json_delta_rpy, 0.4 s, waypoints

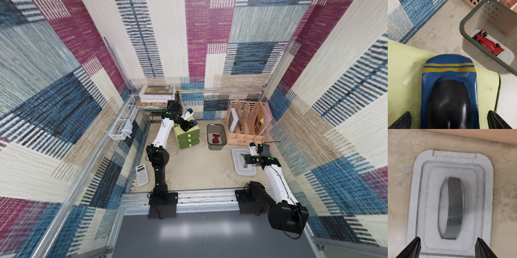R 225 -339 122, 48 -2 -88, -4 -100 0, 53. L 478 114 261, 37 -53 -76, -81 -59 2, 77. Camera -118 75 925, 63 0 -78, -3 -100 -2

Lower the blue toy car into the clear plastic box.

{"right": {"position": {"x": -0.2, "y": 0.1, "z": -0.2}, "grip": 0.57}, "left": {"position": {"x": 2.7, "y": -0.2, "z": -10.8}, "rotation": {"roll": 0.7, "pitch": -0.2, "yaw": 1.2}, "grip": 0.79}}
